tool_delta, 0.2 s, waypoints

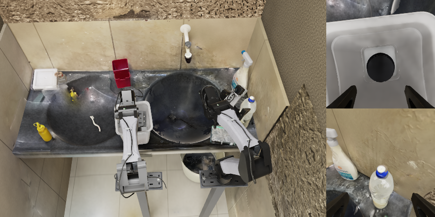R 333 1052 704, 80 34 50, 54 -3 -84, 92. L -136 1129 656, -1 92 40, 100 -1 4, 73. Camera 1290, 0 84 54, 100 0 0

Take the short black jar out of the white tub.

L502500527501499499499
